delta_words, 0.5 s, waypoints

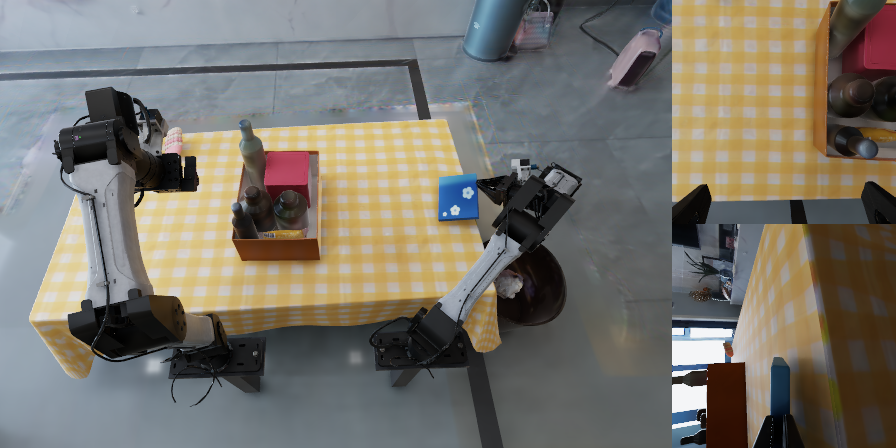R 399 843 649, -72 32 61, 33 94 -10, 8. L -332 584 458, -3 89 45, 100 0 5, 95. Camera 893, -1 85 52, 100 1 0

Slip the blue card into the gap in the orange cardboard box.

R right 2 down 2 cw 1 tipleft 1 close 8
